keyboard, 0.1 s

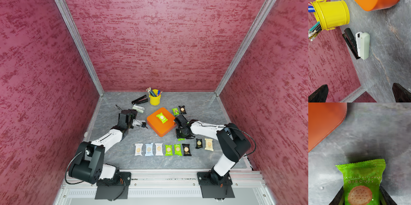R 212 878 413, 0 97 24, 100 -1 3, 42. L -144 767 513, 15 55 82, -26 82 -50, 91. Camera 893, 1 77 64, 100 -1 0

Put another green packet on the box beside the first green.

R> r9 x3
